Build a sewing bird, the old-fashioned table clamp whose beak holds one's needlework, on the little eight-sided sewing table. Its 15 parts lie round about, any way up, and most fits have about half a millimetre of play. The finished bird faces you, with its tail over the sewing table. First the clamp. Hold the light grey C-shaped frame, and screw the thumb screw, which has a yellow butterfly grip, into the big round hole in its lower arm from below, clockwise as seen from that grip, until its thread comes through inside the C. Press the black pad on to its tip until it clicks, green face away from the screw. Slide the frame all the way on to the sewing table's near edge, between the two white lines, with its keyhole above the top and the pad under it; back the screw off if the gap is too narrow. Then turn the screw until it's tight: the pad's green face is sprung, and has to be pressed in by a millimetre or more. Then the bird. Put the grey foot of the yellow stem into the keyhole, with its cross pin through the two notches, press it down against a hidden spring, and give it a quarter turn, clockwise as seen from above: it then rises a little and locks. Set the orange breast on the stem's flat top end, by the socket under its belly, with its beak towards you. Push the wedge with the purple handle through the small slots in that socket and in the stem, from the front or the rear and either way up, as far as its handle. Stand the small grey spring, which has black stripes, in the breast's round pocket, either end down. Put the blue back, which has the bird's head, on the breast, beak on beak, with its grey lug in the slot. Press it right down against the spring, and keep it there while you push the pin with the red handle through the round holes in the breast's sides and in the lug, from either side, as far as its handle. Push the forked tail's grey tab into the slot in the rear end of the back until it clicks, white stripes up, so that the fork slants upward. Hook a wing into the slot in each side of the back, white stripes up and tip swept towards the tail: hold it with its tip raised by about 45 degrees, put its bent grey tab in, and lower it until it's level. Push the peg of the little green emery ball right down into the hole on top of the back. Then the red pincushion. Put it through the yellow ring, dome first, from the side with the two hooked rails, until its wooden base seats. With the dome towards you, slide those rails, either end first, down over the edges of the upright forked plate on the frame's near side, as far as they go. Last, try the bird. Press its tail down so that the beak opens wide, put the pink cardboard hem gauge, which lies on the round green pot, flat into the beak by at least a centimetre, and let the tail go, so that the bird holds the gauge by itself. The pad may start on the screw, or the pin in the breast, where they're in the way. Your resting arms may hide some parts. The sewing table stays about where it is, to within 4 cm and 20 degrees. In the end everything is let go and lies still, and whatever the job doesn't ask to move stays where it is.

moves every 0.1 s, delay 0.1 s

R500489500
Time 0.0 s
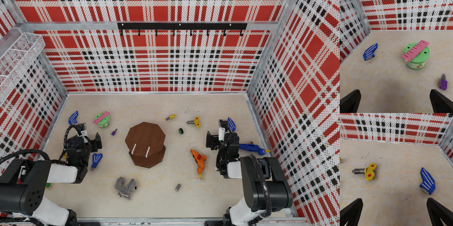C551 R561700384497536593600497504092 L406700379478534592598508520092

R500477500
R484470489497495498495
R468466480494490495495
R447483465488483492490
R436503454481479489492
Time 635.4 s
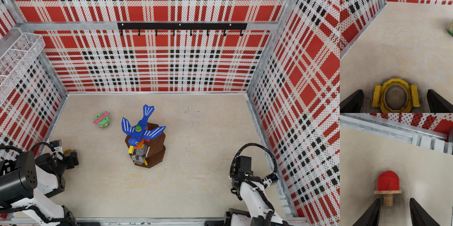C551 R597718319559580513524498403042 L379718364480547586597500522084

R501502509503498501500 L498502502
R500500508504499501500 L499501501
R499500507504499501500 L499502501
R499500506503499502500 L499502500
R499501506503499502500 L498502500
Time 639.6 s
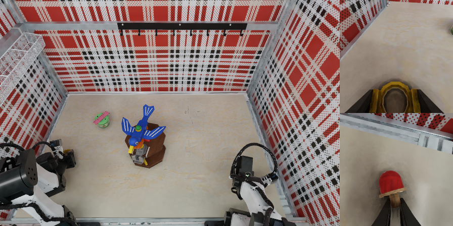C551 R597719321558580516526501403015 L378718365479547585597500524056

R500500500500500500511
hold
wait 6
R501499501500494500500
R502498502500487500500
R502497503500482499500
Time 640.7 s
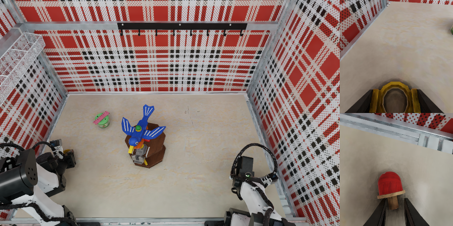C551 R597719321557580518528501404026 L378718365479547585597500524056

R501496507500478499500
R500497508499482499500
R499498508499487500500
R498498508500491500500
R498498506500494500500
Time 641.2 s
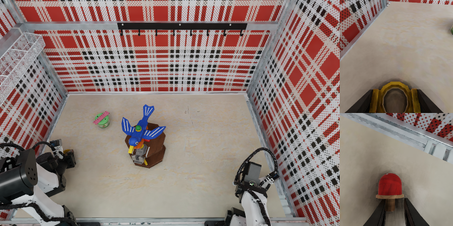C551 R598719321553581526543500410026 L378718365479547585597500524056

R499498505501496499500
R499497504
R500497504
R500497504
R500497504
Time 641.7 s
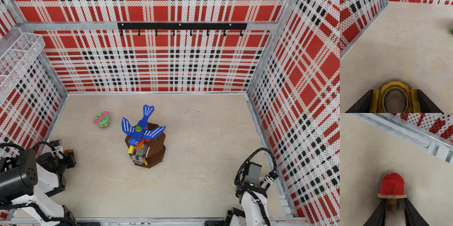C551 R598719321553581527545500411026 L378718365479547585597500524056

R500497504
R500497504
R500497504
R500497504
R500497504
R500497504
R500498503
R500499502
R500499502
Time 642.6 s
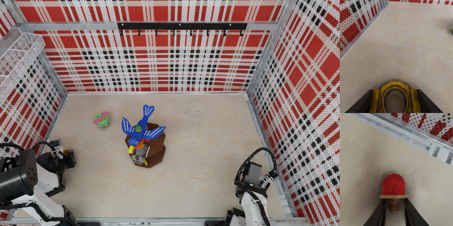C551 R598718322553580528546501411026 L378718365479547585597500524056

R500499502
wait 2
R499499501500500500474
R499500501500500500474
R500499501500500500490
R500500500500500501489
R500500500500500500489
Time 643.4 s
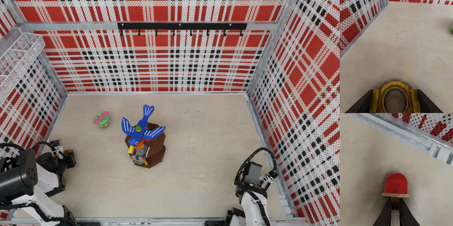C551 R598718322553580528546501411012 L378718365479547585597500524056

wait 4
R500493500 L500496500
R500487500 L500492500
R498474500500500501490 L500485500
R496462501500500502490 L500477500
R485460501498497505490 L513467496501503502490
R474466497495495509490 L526462490500506504490
R465476492492494512490 L548467480499511507490
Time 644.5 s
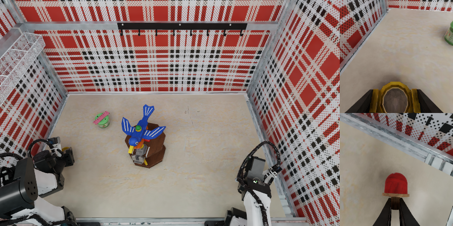C551 R595705325551580533550504414012 L381707365480543588598502521056

R463480488491495513490 L562480468496514509490
R460478487490495514490 L569494461493516510490
R459476487490496515490 L567497460493515512490
R450468488490494518490 L561497462495513512490
R442464487488493521490 L556500462495511512490
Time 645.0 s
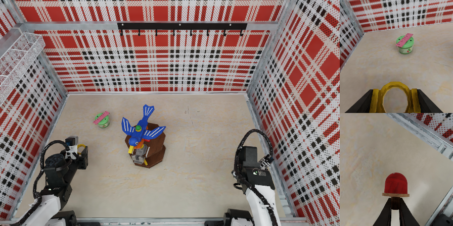C551 R579694326533588534561508421011 L413691355501533594599513494056

R432459485486490524490 L547504464494507512490
R428456483484490525490 L541503468496505512490
R425458480482489526490 L538496471499503511490
R424460479481489526490 L539482475504502509490
R422463479481488527490 L544470476509503506490
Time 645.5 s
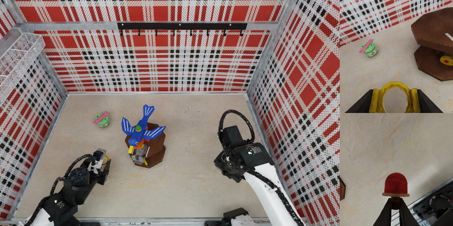C551 R549675327497597525574519436011 L440690341521535591591526469056

R421464480481487527490 L548467477510503505490
R419464482482487528490 L550466478511503503490
R417465484482485528490 L554461480513504499490
R416465484482485528490 L557457480514505495490
R415464484483484528490 L561455479513507492490
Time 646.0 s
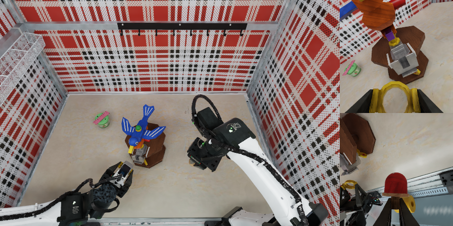C551 R517662325462592504579535449011 L467683329535530589580540455056

R433476480487489521490 L560454479512508492490
R451487477491494514490 L559454480511508491490
R471496477493498508490 L547461484509506492490
R481500482495501504490 L536467488507505493490
R490500489496502502490 L519475495505502494490
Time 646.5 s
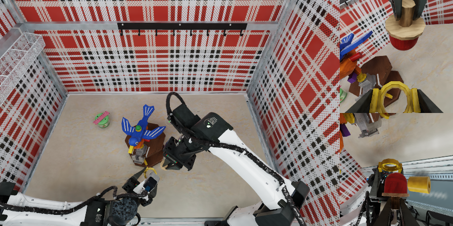C551 R498658318447584489578543454011 L490673319548519585575542448056

R495497493498502502490 L508480499503500495490
R499496496499502502490 L502485502502499496490
R500496496 L501488502502499497490
R501497495 L500489502
R501497496 L500490501
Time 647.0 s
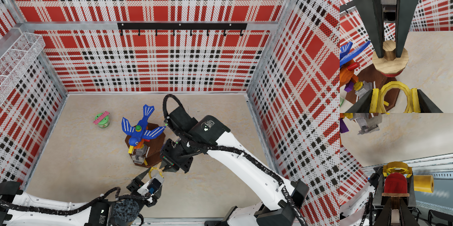C551 R496658318446584490577544453011 L492670319550516585575541448056

R501497495 L500491501
R501497495 L500492502
R501497495 L500492502
R501497495 L500492502
R501497495 L500492501
R501497495 L499492501
R501498496 L499492502
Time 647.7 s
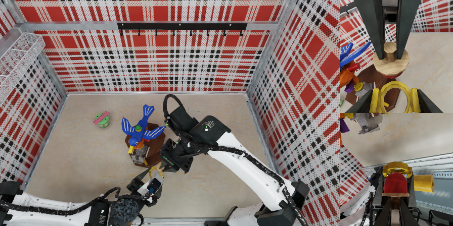C551 R496658317445583490576544452011 L492670319550515585575541448056

R500500497 L499492502
L499492501
L500492501
L499492502
L499492502
L499492502
L500492501
L499492501
L500492501
L500492501
L500492501
L500493501
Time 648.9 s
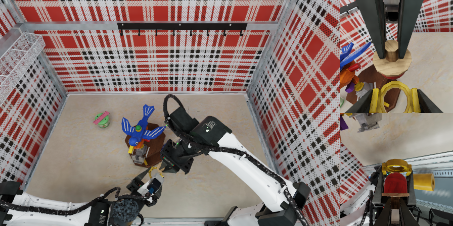C551 R496657316445583489576544452011 L492670319550515585575541449056

L500493501
L500493501
L500493501
L500493501
L500493501
L500494501
L500496501
L499497501
L499497500
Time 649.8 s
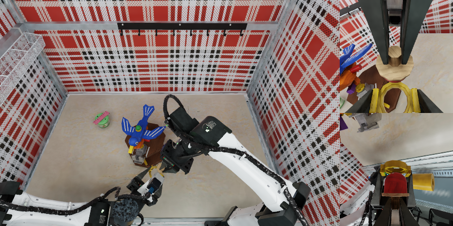C551 R496657316445583489576544452011 L492669319549514586576541449056

L499498500
L499498501
L499498500
L500498500
L499498500
L499498500
L500498500
L500498500
L500498500
L500498500
L500498500
L500498500
R497503500497500500490 L499498500
R494506500494500499490
R492508498494501499490
R491508496496501500490
R491506495
R491504497
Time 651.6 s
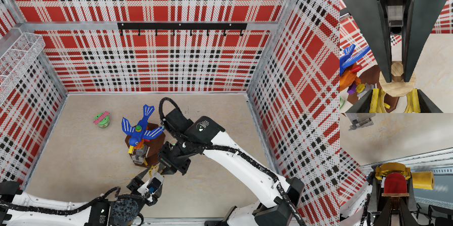C551 R494661315448584483578539450011 L492668319549514586576541449056

R492501500501502502490
R493501502501502502490
R494502502501502502490
R494504503501502502490
R494504502
